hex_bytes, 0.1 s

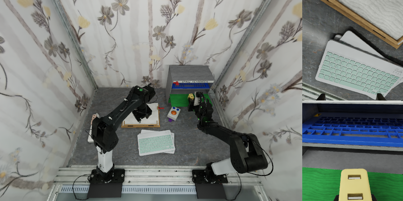R 297 665 552, -13 18 97, 99 0 13, 27. L -39 685 396, 3 100 -1, 84 -2 54, 50. Camera 878, 1 78 63, 100 -2 0

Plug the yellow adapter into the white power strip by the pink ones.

8067997CB82A81A7FEC547FB80780B7FD7FB7F4780
